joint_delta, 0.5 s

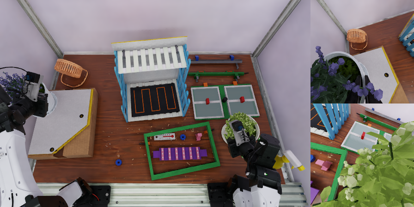R joints -20 29 20 -34 -23 -33, 218 -309 108, 76 16 -63, 33 -93 17, 43. L joints 32 72 72 -44 24 38, 336 423 265, 76 -2 -65, -21 -95 -22, 9. Camera 9 11 875, 42 0 -91, -2 -100 -1

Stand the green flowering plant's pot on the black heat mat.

R495500500501495493457 L500500500500500500491
